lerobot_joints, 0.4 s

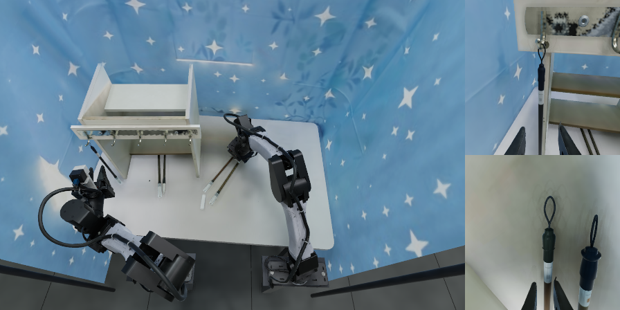R joints 22 131 101 -41 -12 58, 461 -1 22, 21 32 -92, -52 -77 -38, 15. L joints 63 60 21 37 52 0, 251 435 243, 98 20 -1, 21 -98 1, 30. Camera -117 10 947, 53 0 -85, 3 -100 2
{"right_j1.pos": 22.3, "right_j2.pos": 131.5, "right_j3.pos": 100.9, "right_j4.pos": -41.1, "right_j5.pos": -11.6, "right_j6.pos": 58.5, "right_grip.pos": 16, "left_j1.pos": 63.1, "left_j2.pos": 59.9, "left_j3.pos": 21.4, "left_j4.pos": 37.1, "left_j5.pos": 51.7, "left_j6.pos": 0.2, "left_grip.pos": 32}

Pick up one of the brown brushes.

{"right_j1.pos": 22.2, "right_j2.pos": 130.3, "right_j3.pos": 100.2, "right_j4.pos": -41.4, "right_j5.pos": -11.6, "right_j6.pos": 58.4, "right_grip.pos": 15, "left_j1.pos": 63.1, "left_j2.pos": 59.9, "left_j3.pos": 21.4, "left_j4.pos": 37.1, "left_j5.pos": 51.7, "left_j6.pos": 0.2, "left_grip.pos": 33}
